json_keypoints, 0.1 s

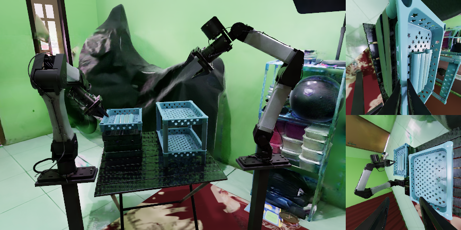R 136 -96 378, 36 68 -64, 0 -69 -73, 60. L 272 282 151, 16 -64 -75, 3 -76 65, 12. Camera -832 102 504, 94 -13 -31, -13 -99 0
{"right": {"points": [92.8, -177.7, 455.0, 136.1, -68.9, 407.1, 135.9, -124.0, 348.8]}, "left": {"points": [252.4, 358.5, 241.7, 272.6, 270.0, 161.6, 271.6, 294.2, 141.0]}}

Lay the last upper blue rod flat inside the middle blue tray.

{"right": {"points": [92.8, -177.7, 455.0, 136.1, -69.0, 407.0, 135.8, -123.9, 349.0]}, "left": {"points": [257.2, 359.0, 230.4, 279.8, 274.6, 147.6, 279.7, 289.7, 134.6]}}
